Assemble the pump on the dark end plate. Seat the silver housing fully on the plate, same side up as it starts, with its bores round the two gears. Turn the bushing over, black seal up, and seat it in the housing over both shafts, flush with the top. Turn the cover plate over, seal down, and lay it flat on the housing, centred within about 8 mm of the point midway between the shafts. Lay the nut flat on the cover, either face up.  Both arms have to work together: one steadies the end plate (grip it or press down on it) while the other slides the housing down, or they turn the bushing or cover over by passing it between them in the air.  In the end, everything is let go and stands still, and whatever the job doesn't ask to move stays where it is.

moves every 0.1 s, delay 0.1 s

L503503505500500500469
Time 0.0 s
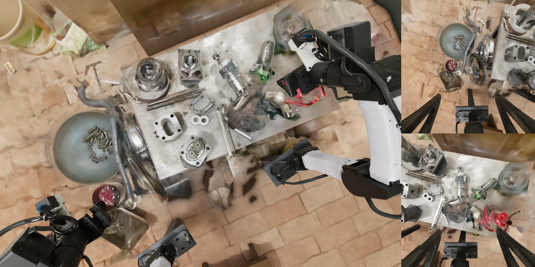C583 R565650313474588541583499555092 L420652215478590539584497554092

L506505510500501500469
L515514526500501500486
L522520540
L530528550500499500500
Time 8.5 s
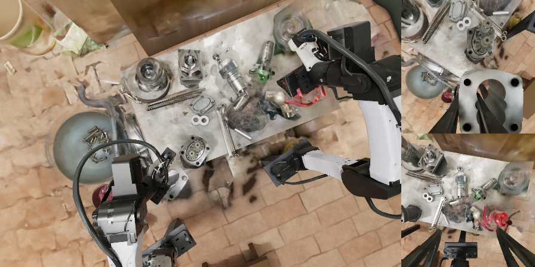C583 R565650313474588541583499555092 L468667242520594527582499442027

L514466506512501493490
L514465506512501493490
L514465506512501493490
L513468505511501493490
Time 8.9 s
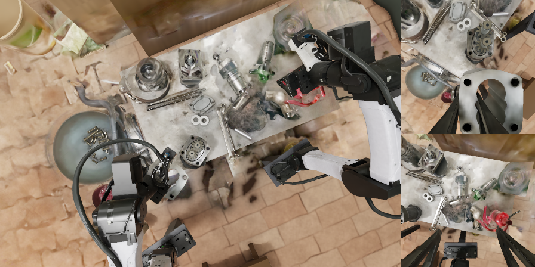C583 R565650313474588541583499555092 L468666242520594527582499442027

L511476502509501494490
L507483499506501496490
L504488499505500498490
L501492500503500500490
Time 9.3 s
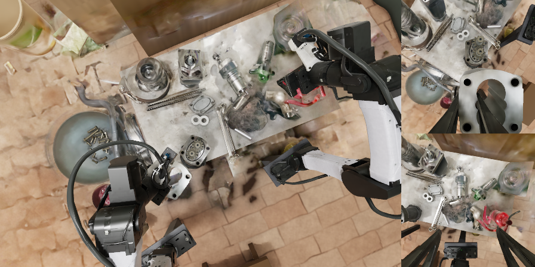C583 R565650313474588541583499555092 L471661244525591533581499442027

L500496500
hold
hold
hold
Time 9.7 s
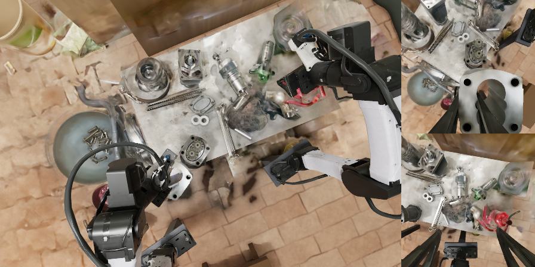C583 R565650313474588541583499555092 L472658243526590536581500442027

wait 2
L501501503
L502501506
L508501514500500499490
L512502523
L517505532499499499490
L520509538499499498490
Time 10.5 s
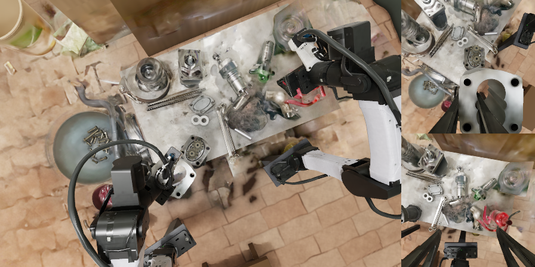C583 R565650313474588541583499555092 L475656245527589538580501441026

L520509540
L519508539499497499490
L516508535500497498490
L512509530502497498490
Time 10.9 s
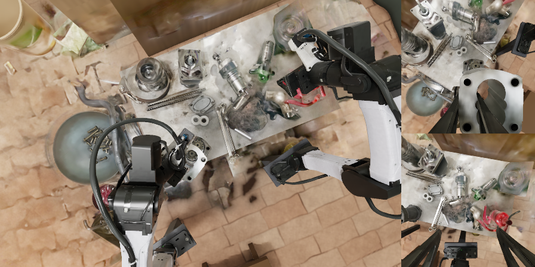C583 R565650313474588541583499555092 L484656258530588538580499439026

L504513520503497498490
L500516513503497497490
L497522504501498497490
L496523494499499497490
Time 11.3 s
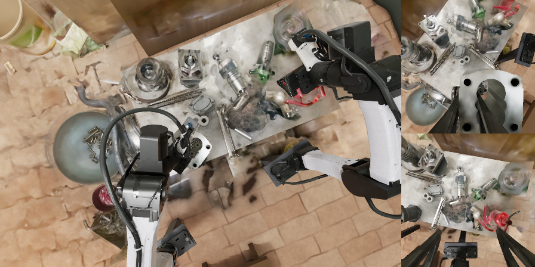C583 R565650313474588541583499555092 L486659266531584543581501441026

L497511492
L497500494503499498490
L497496496503499498490
L496497497502499498490
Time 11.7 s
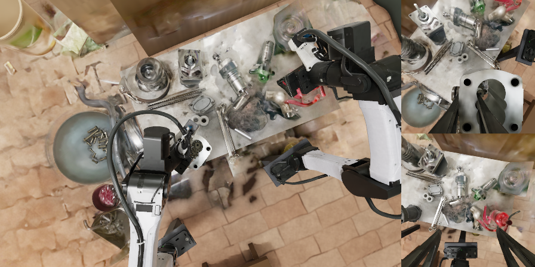C583 R565650313474588541583499555092 L487664265532585542580499441026

L496501497
L496502497
L496501498
L498499498
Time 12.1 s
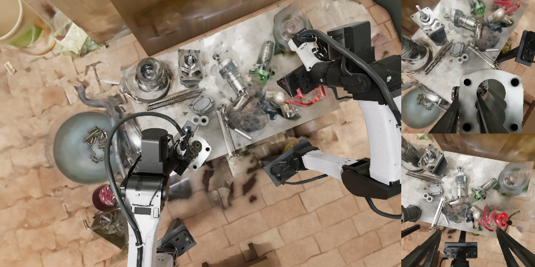C583 R565650313474588541583499555092 L486664264533584543581499441026

hold
hold
hold
hold
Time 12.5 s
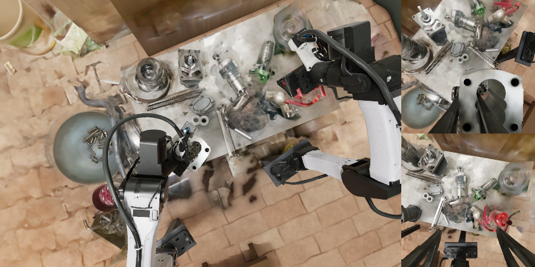C583 R565650313474588541583499555092 L486663264533584544581499441026

hold
L500502501
L500503501
L500506501
L500508500
L501509500
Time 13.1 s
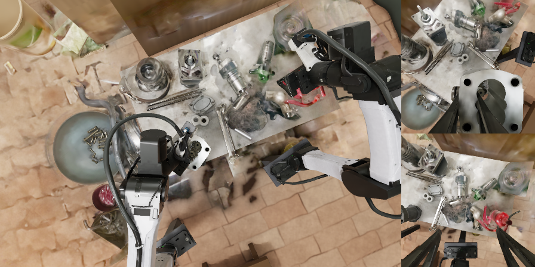C583 R565650313474588541583499555092 L486664264533584544581498441026

L503508500
L503505501
L504503502500501501490
L504502503498501502490
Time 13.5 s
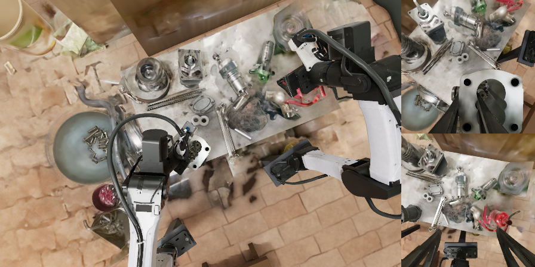C583 R565650313474588541583499555092 L486667264533584543581498442026

L504503505497501503490
L505504506496500504490
L506505509495501505490
L507507510494501505490
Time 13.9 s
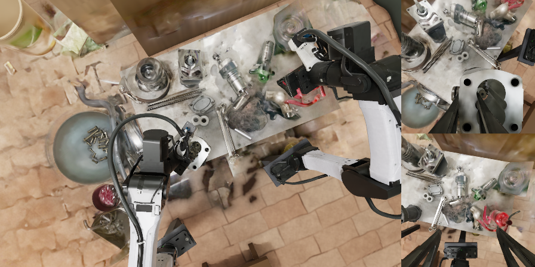C583 R565650313474588541583499555092 L486667264532585542581498442026

L506509510494501505490
L505511509494501505490
L504514508494500505490
L503519506494500505490
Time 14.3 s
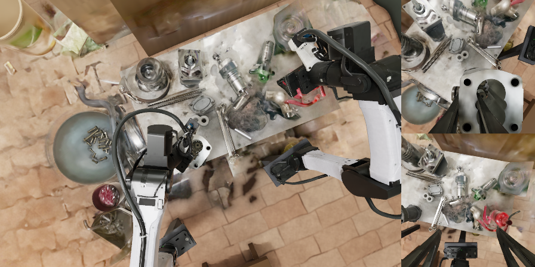C583 R565650313474588541583499555092 L487668265530587539581498442026

L502523505494500505490
L502528504495501504490
L501532504495501504490
L501533502494501504490
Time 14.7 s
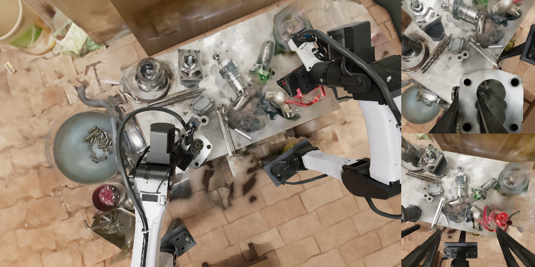C583 R565650313474588541583499555092 L487670266529588538581498442026

L500528501495501504490
L501523502496501504490
L501520501496501504490
L501517501496501504490
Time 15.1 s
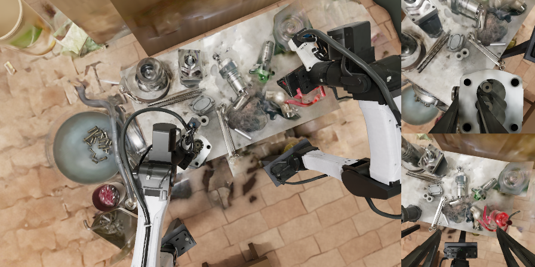C583 R565650313474588541583499555092 L487675266529588537581498442026

L501515501497501503490
L501514501497501503490
L501514500496501503490
L501512500497501503490
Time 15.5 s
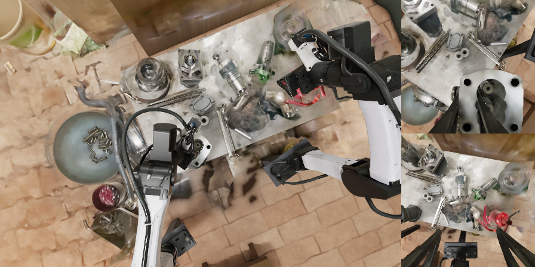C583 R565650313474588541583499555092 L487676266529589537581498442026

L501511501497501503490
L500511501497500503490
L499509501497500502490
L499504500
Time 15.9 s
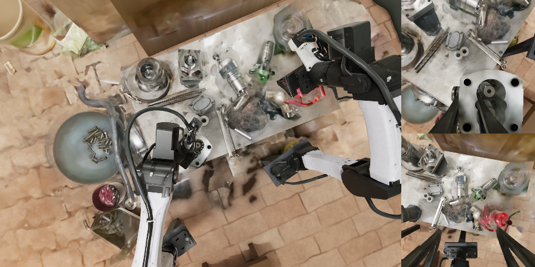C583 R565650313474588541583499555092 L488678267527590535581498442026

hold
hold
L499500499500500501514
L499501500500500501505
L499500499
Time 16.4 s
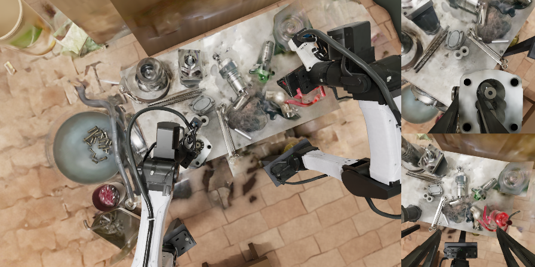C583 R565650313474588541583499555092 L488679267527590534581498442027

L497504498
L495502498
L494498498
L493488500
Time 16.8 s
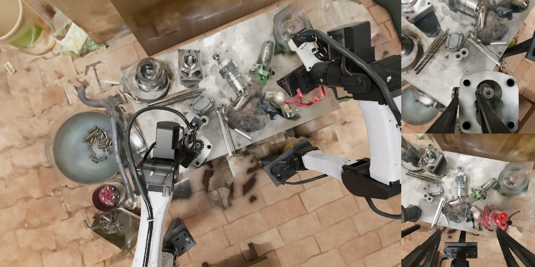C583 R565650313474588541583499555092 L488677267528589535581498441031

L491480503
L481479516501502504500
L473485528502505505500
L463504546503511506522
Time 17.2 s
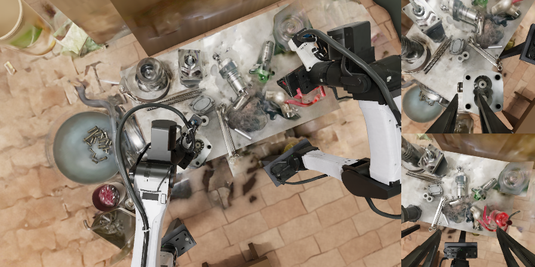C583 R565650313474588541583499555092 L487665269528588538580501440031

L459518557503517506522
L471537558504526502510
L483550555505532498500
L506562541505536493500
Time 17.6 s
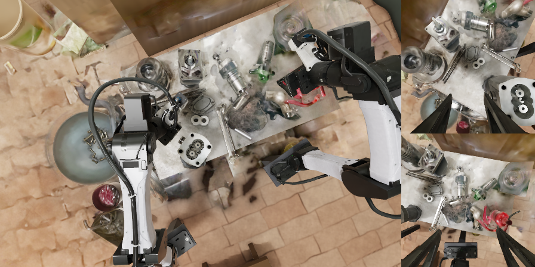C583 R565650313474588541583499555092 L476667287531586541571508430053

L521567530504538489500
L537569515504535485500
L547571505503531483500
L547572491499524484500
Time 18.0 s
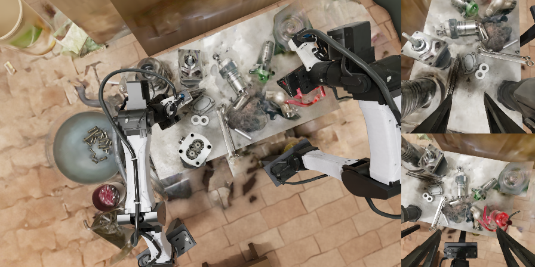C583 R565650313474588541583499555092 L480682297550580534547508412053

L548574483496519485500
L534566482493512489500
L519554484493507492500
L507538490494504495500
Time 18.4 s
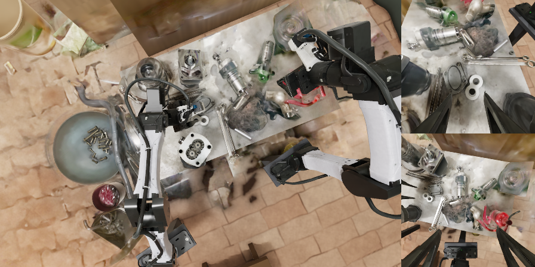C583 R565650313474588541583499555092 L495700296567570524529506404053

L502533491493502497500
L500529492494502498500
L499529492494501499500
L499529492493501499500
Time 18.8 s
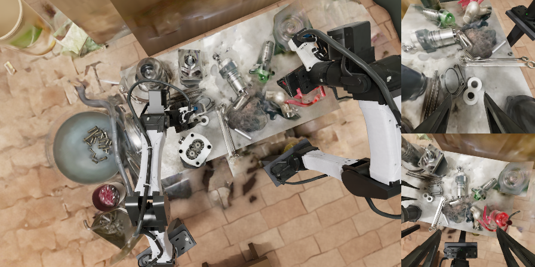C583 R565650313474588541583499555092 L496701296570568523527506404053

L498529492493501500500
L498529492493501500500
L498525493494500500500
L498516495496500500500
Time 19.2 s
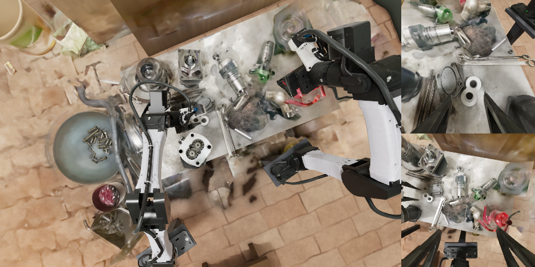C583 R565650313474588541583499555092 L496705295570568521526504404053

L499505498
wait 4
L497501501
L494503502
L491510502
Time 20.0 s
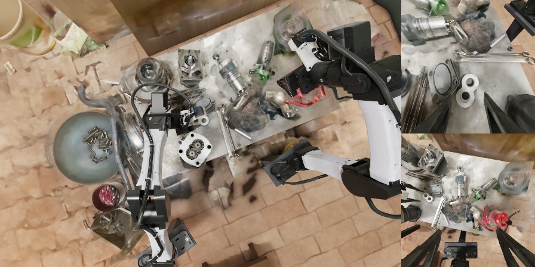C583 R565650313474588541583499555092 L496709293570569518525500403053

L487518502
L491525502499499500500
L496528501
L502523501
